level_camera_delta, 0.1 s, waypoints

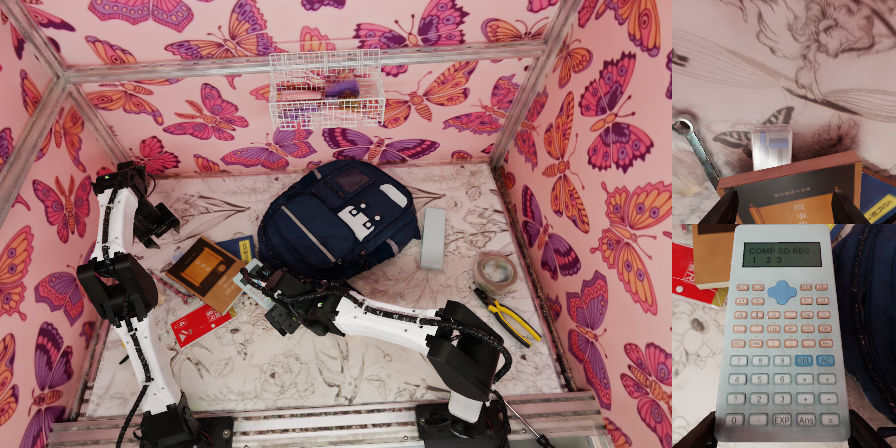R -140 863 342, -43 81 41, 66 -3 75, 78. L -478 890 542, 4 100 6, 70 -7 71, 58. Camera 983, -2 84 54, 100 3 0

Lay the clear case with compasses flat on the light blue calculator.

R482478504504498510482 L496513493493499504499
